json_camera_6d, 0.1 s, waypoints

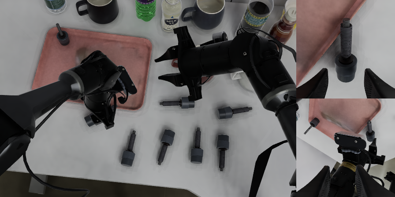R 33 -64 771, -64 5 76, 22 97 12, 29. L -135 37 942, -18 43 88, 48 82 -30, 44. Camera 950, 0 -34 -94
{"right": {"position": [0.033, -0.064, 0.771], "rotation": [0.732, -0.249, 0.634, 0.223, 0.967, 0.121], "gripper": 0.029}, "left": {"position": [-0.135, 0.037, 0.942], "rotation": [0.855, -0.373, 0.360, 0.484, 0.822, -0.301], "gripper": 0.044}}

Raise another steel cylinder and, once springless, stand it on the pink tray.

{"right": {"position": [0.033, -0.064, 0.771], "rotation": [0.729, -0.248, 0.638, 0.225, 0.967, 0.118], "gripper": 0.029}, "left": {"position": [-0.136, 0.042, 0.957], "rotation": [0.855, -0.381, 0.353, 0.488, 0.822, -0.294], "gripper": 0.043}}
